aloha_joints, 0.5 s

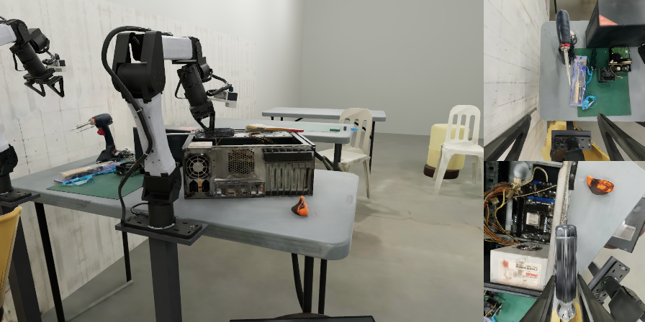R joints 6 75 78 -83 17 60, 239 -332 230, 20 -26 -94, -82 -57 -2, 29. L joints 13 77 100 -85 6 12, 270 354 328, 48 0 -88, -1 -100 -1, 92. Camera -613 -773 393, 90 35 -26, 37 -93 0
[0.219, 1.341, 1.743, -1.490, 0.111, 0.204, 1.00, 0.109, 1.310, 1.367, -1.456, 0.292, 1.055, 0.31]

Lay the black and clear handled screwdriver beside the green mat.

[0.219, 1.341, 1.743, -1.490, 0.111, 0.204, 1.00, 0.498, 1.673, 1.677, -1.438, 0.337, 1.070, 0.00]
